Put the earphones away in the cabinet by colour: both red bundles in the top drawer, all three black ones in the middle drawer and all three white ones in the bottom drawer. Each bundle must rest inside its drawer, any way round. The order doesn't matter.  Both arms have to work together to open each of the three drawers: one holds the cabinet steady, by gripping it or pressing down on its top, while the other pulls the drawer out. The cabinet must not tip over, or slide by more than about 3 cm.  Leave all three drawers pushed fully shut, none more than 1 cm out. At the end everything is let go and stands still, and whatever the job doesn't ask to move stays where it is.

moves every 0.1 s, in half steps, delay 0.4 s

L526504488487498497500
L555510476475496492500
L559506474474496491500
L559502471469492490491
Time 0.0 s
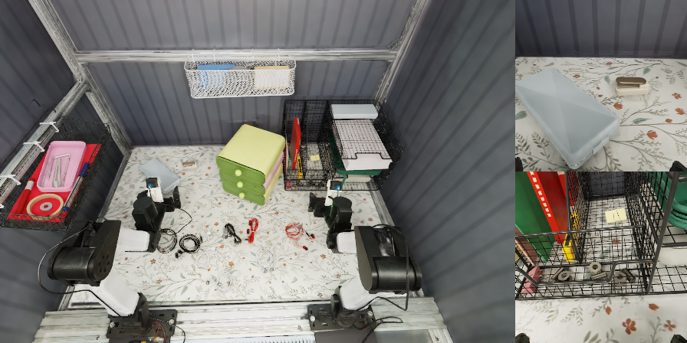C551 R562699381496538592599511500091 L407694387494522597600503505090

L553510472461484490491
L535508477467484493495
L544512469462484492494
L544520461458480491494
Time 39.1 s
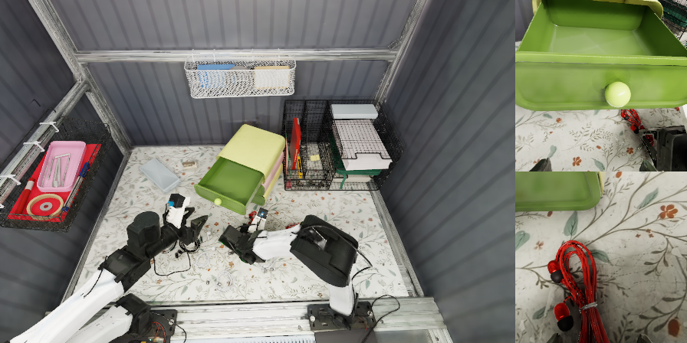C551 R497716353509568572593520469048 L453672347556534575582489444054

R505524497493498502488
R505524497493498502488
R505524497492498501488
R508488481492498501488
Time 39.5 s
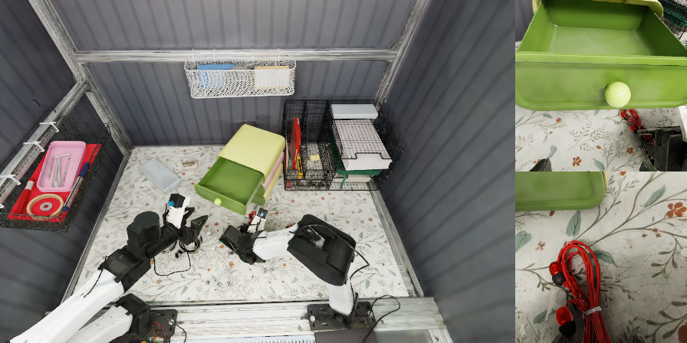C551 R496717354508568573593521470041 L453672347556534575582489444054

R513452466492498501488
R515418452493498502489
R513388448496498502489
R505416460497498503494
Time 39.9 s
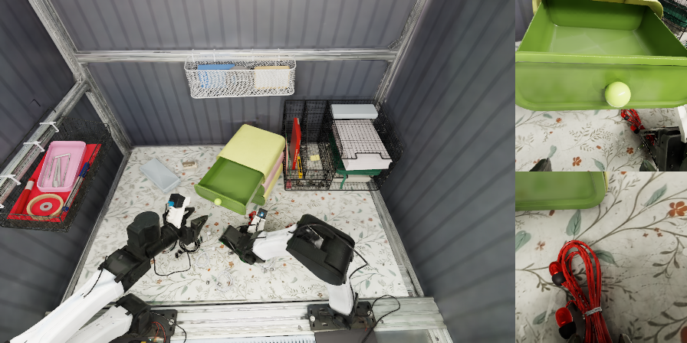C551 R496718354508568573593522470023 L453672347556534575582489444054

R507452477497500500494
R513488488497502497494
R512496492497502497504
R504492495
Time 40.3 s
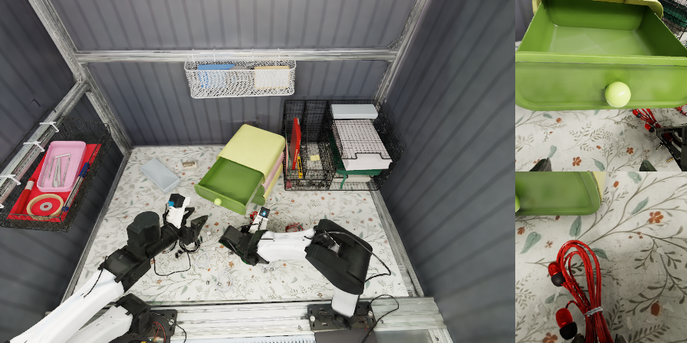C551 R497707349507569572593521471020 L453672347556534575582489444054

R501490498
R498490499
R497490500
R494490500
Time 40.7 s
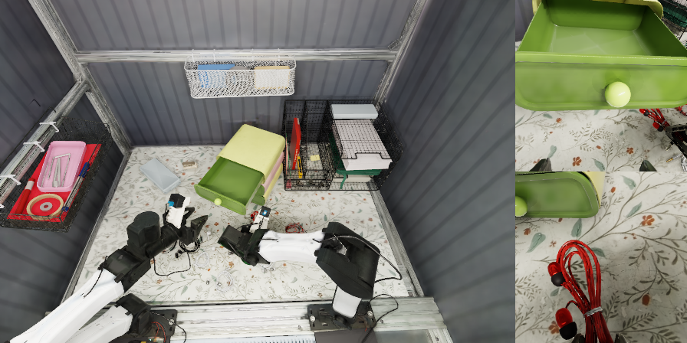C551 R499704347508570571593520470020 L453672347556534575582489444054

R494492500
R497496500
R497498500
hold
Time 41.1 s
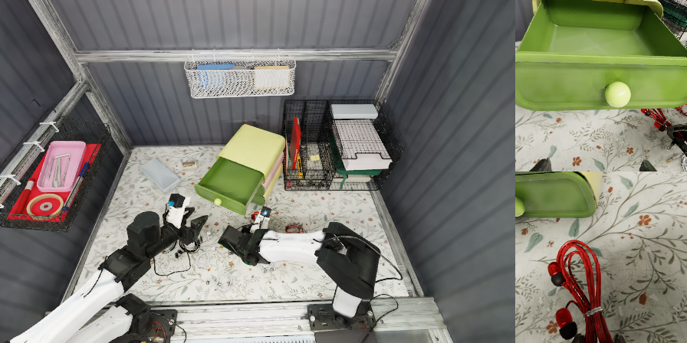C551 R499704347508570571593520469020 L453672347556534575582489444054

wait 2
R516458482497494500500
R533418465496488499500
R553382459494482500500
R568376463493478496500
R573386479489474491500
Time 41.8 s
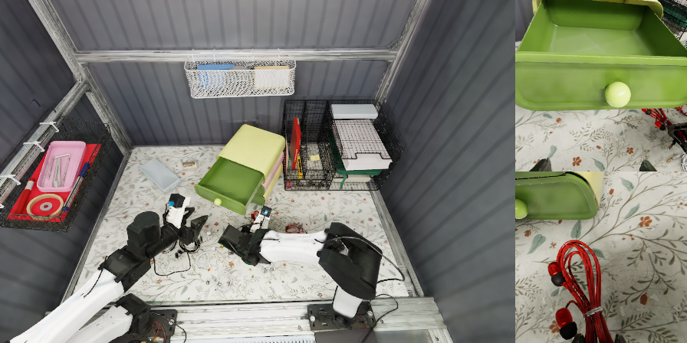C551 R499703346508570571593521469020 L453672347556534575582489444054

R569394490488472487500
R551396517489466485500
R528396532490460484500
R486414556489454482500
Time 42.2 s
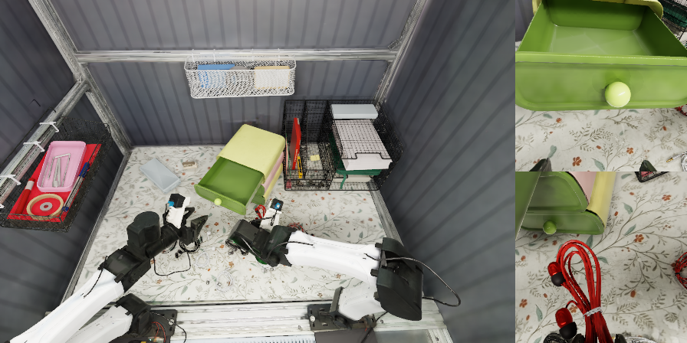C551 R505682341497569572593528477020 L453672347556534575582489444054

R449434572487450481500
R425478573486454480500
R419512565486458480500
R424526556487464484500
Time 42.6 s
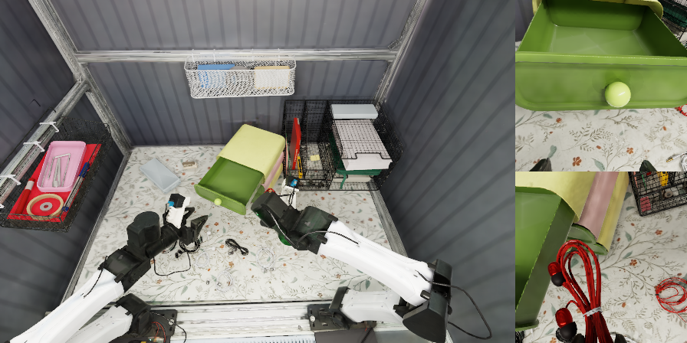C551 R513660345488570571595529488019 L453672347556534575582489444054

R445518543491474489500
R445520546492478494500
R440526549492480494500
R429534558491478492500
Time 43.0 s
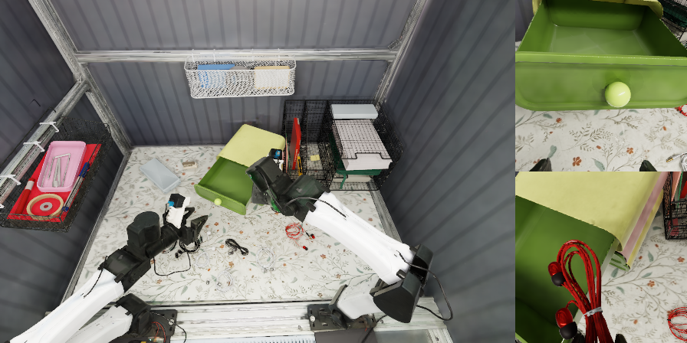C551 R503652357481574565598521505020 L453672347556534575582489444054

R443538549491482492500
R445546546490482494500
R447550544490482494500
R437554552488480495500
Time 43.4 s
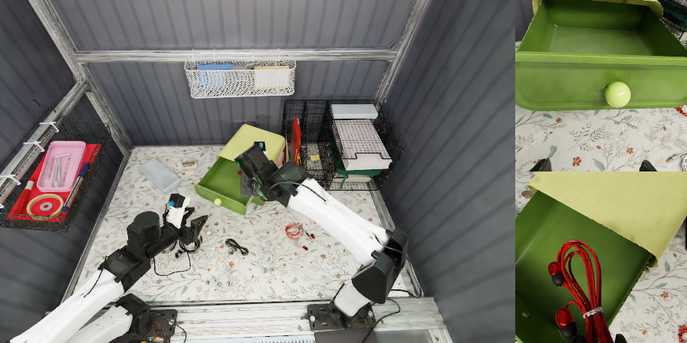C551 R494653363477577560597518514020 L453672347556534575582489444054

R442572553488478495500
R452584551488478495500
R465580544493482496500
R468566544497488500500
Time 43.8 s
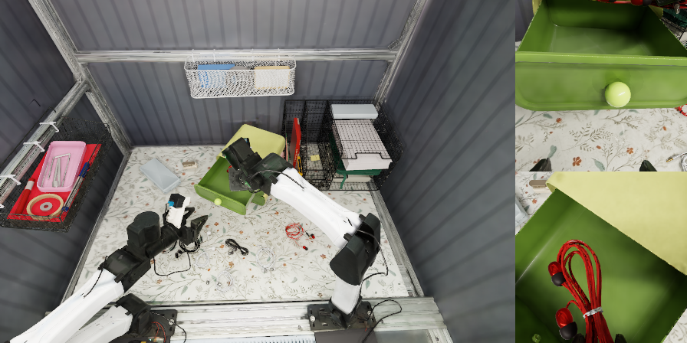C551 R485658369475580555596515522020 L453672347556534575582489444054

R475542536502492504500
R482528527502496504500
R489522522500498503516
R493524520499498502516
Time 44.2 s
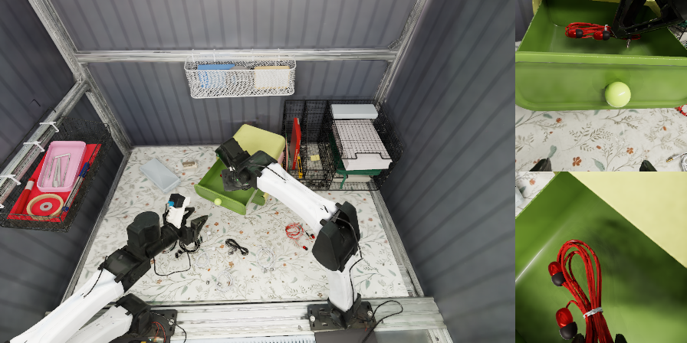C551 R479668374474584548595513529020 L453672347556534575582489444054

R502502504499498502511
R506478490
R516444472
R525412455
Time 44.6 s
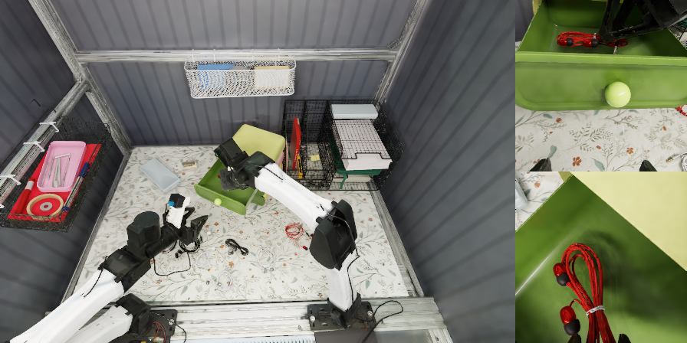C551 R477669376472583549594513531029 L453672347556534575582489444054

R550416448496496499500
R569436438491492492500
R581468435485488487500
R586502442480486486517
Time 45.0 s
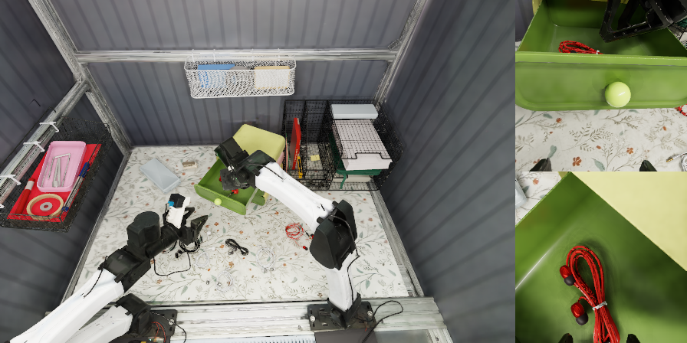C551 R478667375473584547594513531035 L453672347556534575582489444054

R591528452479486485517
R593540453478486486510
R560528464484488491500
R553532469487486494514
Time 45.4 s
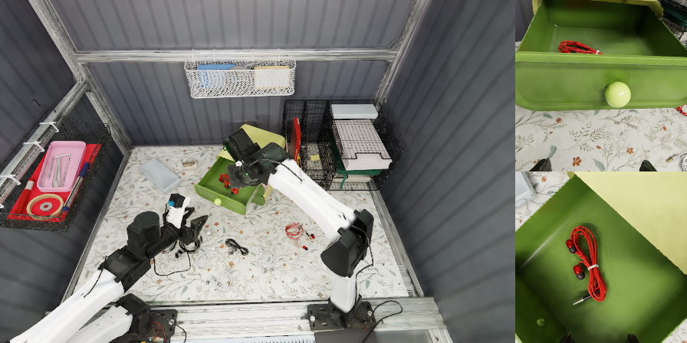C551 R487655367472585546593512533038 L453672347556534575582489444054

R555540473487484497513
R569556472484484494507
R548536483490488499500
R534538487494486500514
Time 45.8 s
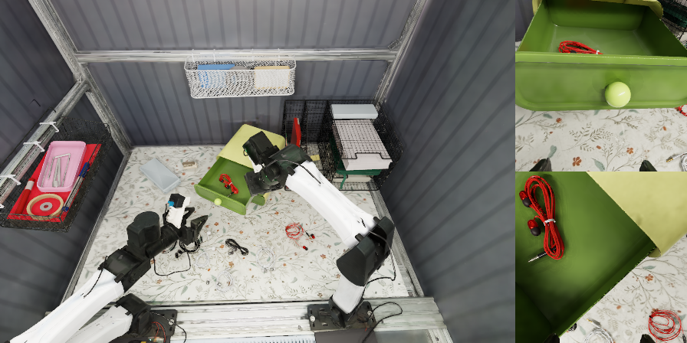C551 R500659362477590537593509536055 L453672347556534575582489444054

R530550489494486500514
R543566487491486498507
R532550493494490500500
R528550495497488500512
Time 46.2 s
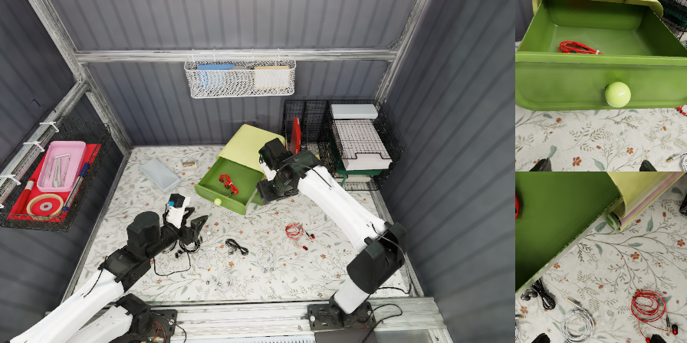C551 R510667358480594529592507539068 L453672347556534575582489444054

R525554495498488499512
R536568491497488497507
R525552495497492497500
R526552494498492499500
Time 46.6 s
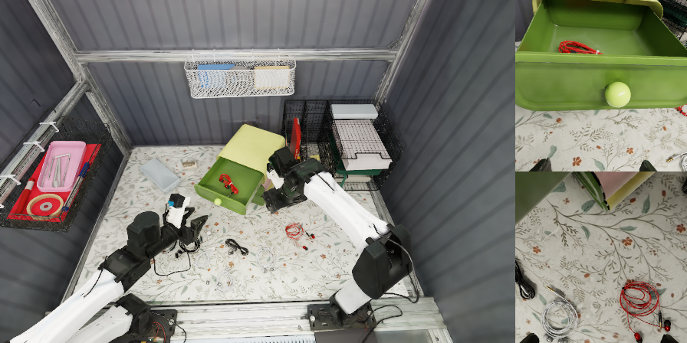C551 R517676356482596523590507542081 L453672347556534575582489444054

R528554495500490497500
R537568490497490495500
R531554492495492496500
R525544495497492497500
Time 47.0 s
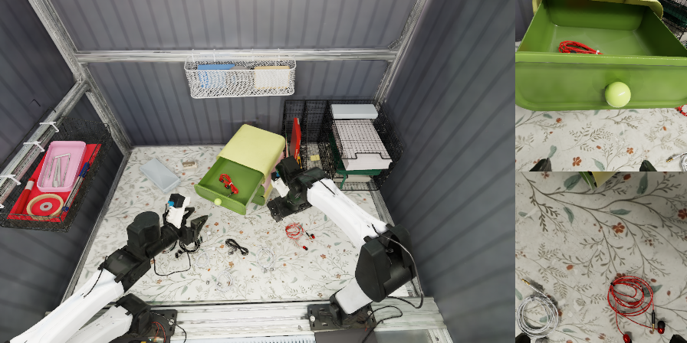C551 R523686354485597520589505545090 L453672347556534575582489444054

R522538495500492497500
R525540490495492496500
R523536488495494496500
R521528491497494497500
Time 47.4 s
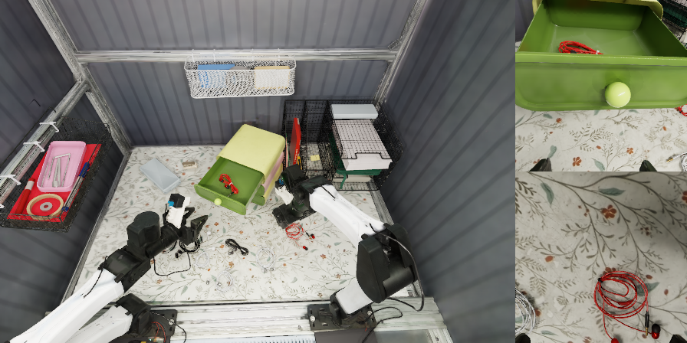C551 R528695353487598517588503548090 L453672347556534575582489444054

R518526491497496497500
R519526490495496496500
R518524491495496496500
R518524489494498498500
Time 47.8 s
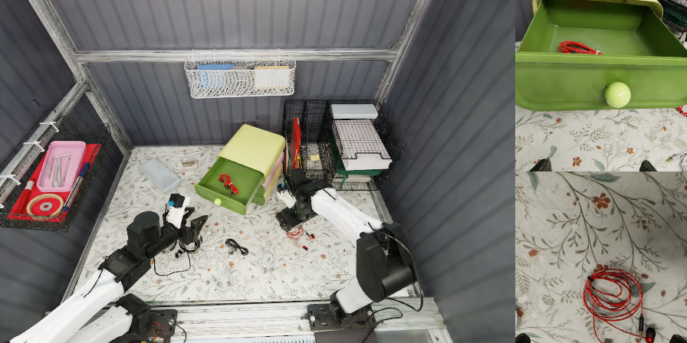C551 R531699352489598516586502551090 L453672347556534575582489444054

R518526489494498498500
R515524489494498498500
R512518489494498498500
R508514491
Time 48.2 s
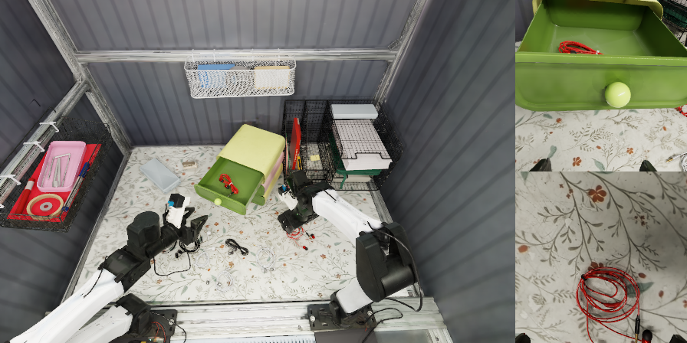C551 R533701352489598516585501552090 L453671347556534575582489444054

R508514491
R506514490
R506514490
R506514490
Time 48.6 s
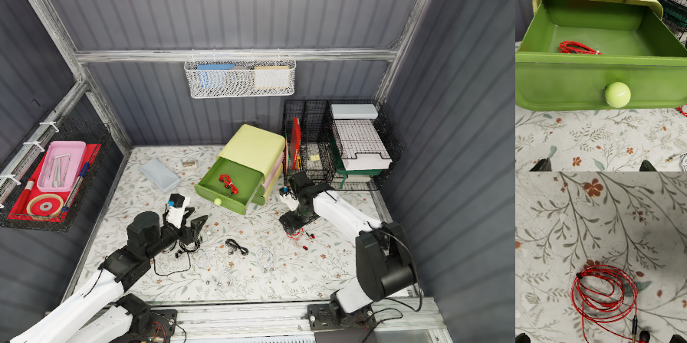C551 R534703351490598515585501553090 L453671347556534575582489444054

R506512492
R504508495
R501504496
hold
